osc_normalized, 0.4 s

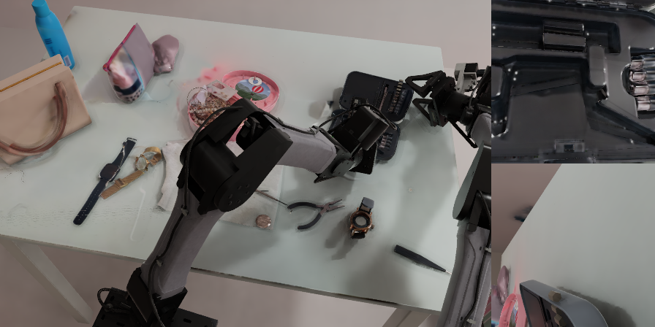R 658 -146 59, 56 75 -35, 5 -46 -89, 71. L 464 -46 31, 68 -18 -71, -8 -98 18, 39. Camera -188 -3 843, 55 18 -81, 30 -95 -1

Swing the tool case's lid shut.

[0.000, 0.000, 0.000, 0.000, 0.000, 0.000, -0.54, -0.002, -0.006, 0.003, -0.003, -0.008, -0.007, 0.47]
